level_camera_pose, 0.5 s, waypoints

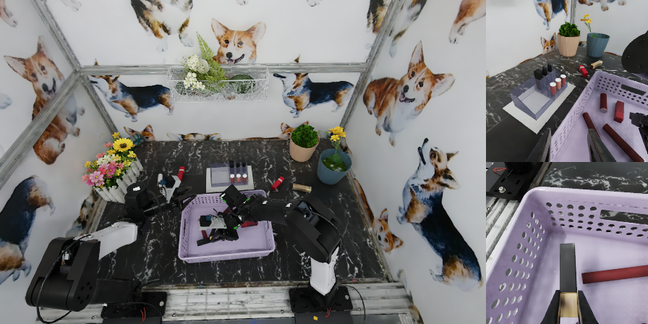R -109 825 323, -68 67 -30, -32 10 94, 16. L -192 721 453, 81 20 55, 57 -7 -82, 35. Camera 889, 0 77 64, 100 0 0
R473706331432567470468510594016 L452680363581520555557493418035

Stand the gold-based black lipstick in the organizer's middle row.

R486688352407535487488504599001 L461678363571523566569463438035
